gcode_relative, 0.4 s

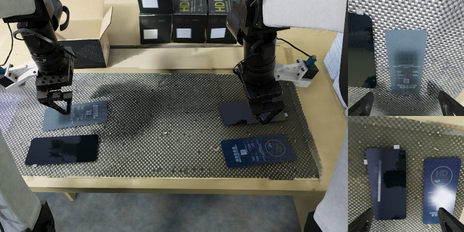R 325 -178 70, -1 -20 -98, -99 -11 3, 91. L 346 267 75, -2 0 -100, 98 19 -2, 92. Camera -90 2 559, 61 2 -79, 2 -100 -1

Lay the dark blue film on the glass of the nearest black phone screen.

T1 G91 G1 X-47.5 Y-11.1 Z-4.2 A3.7 B-0.8 C-1.0 S91.6
T2 G91 G1 X-0.9 Y0.6 Z-1.3 A0.0 B0.4 C0.0 S92.1
